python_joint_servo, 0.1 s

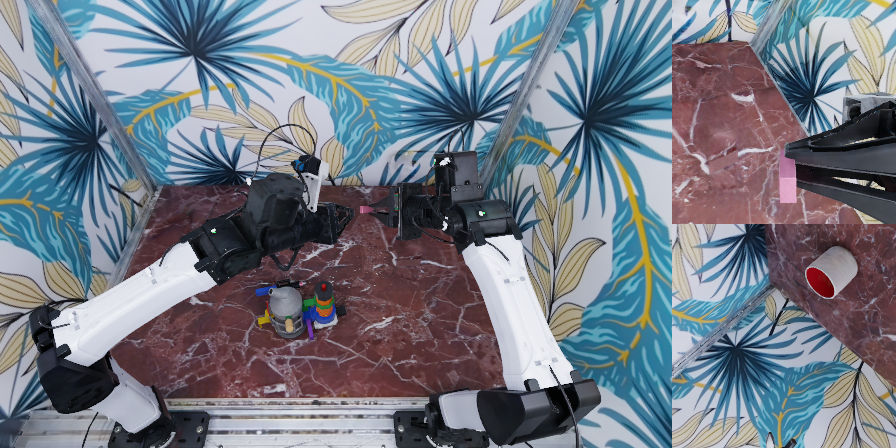R joints 10 78 94 -55 -35 98, 333 -150 371, 51 68 -53, -72 -1 -69, 13. L joints -54 93 100 -28 -3 -36, 305 -91 391, 59 -72 -37, -50 -69 53, 18. Camera -109 -65 883, 62 -1 -78, 0 -100 1
right.servo_j([0.170, 1.369, 1.635, -0.966, -0.618, 1.710])
right.gripper.move(0.013)
left.servo_j([-0.937, 1.625, 1.745, -0.495, -0.061, -0.624])
left.gripper.move(0.018)

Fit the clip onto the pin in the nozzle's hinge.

right.servo_j([0.170, 1.369, 1.635, -0.968, -0.618, 1.710])
right.gripper.move(0.000)
left.servo_j([-0.948, 1.654, 1.755, -0.464, -0.079, -0.628])
left.gripper.move(0.017)
